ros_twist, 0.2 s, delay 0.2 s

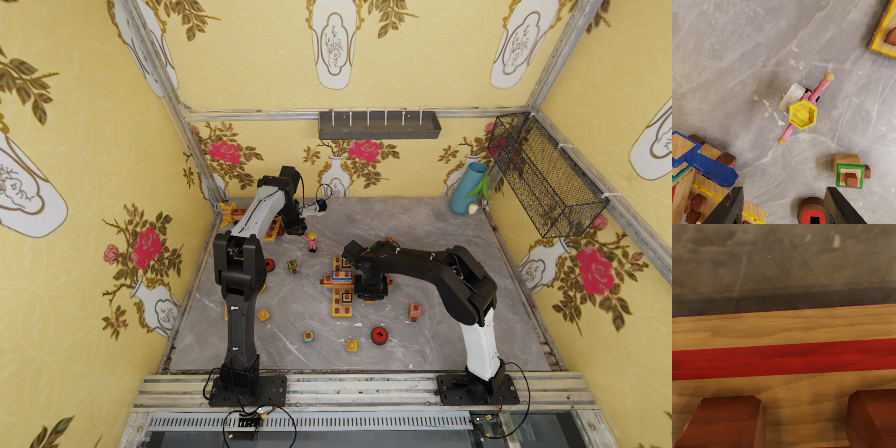R 268 -39 24, 0 0 -100, -7 -100 0, 31. L 469 196 150, 22 -14 -96, -93 -31 -17, 47. Camera -141 58 882, 65 1 -76, 0 -100 -2

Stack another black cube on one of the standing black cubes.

right_twist: {linear: {x: 0.004, y: 0.005, z: 0.099}, angular: {x: 0.00, y: 0.00, z: 0.00}}
right_gripper: {position: 0.000}
left_twist: {linear: {x: 0.000, y: 0.000, z: 0.000}, angular: {x: 0.00, y: 0.00, z: 0.00}}
left_gripper: {position: 0.047}
